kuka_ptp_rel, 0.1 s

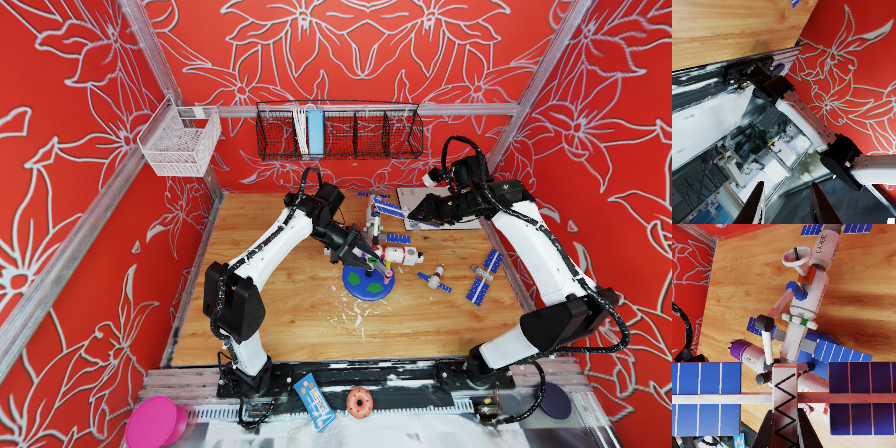R joints 15 88 98 -65 -27 18, 339 -138 304, 39 57 -72, 20 -82 -54, 16. L joints -31 99 95 -73 64 -54, 211 -6 285, -38 -82 -43, 42 -57 71, 31. Camera -148 96 863, 64 -2 -77, -3 -100 1

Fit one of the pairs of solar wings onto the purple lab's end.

R: PTP_REL {A1 0.39, A2 -1.49, A3 -1.01, A4 -0.24, A5 -1.43, A6 -0.42}
R: GRIP(0.0)
L: PTP_REL {A1 0.04, A2 -0.14, A3 -0.12, A4 0.38, A5 0.12, A6 -0.41}
L: GRIP(32.0)
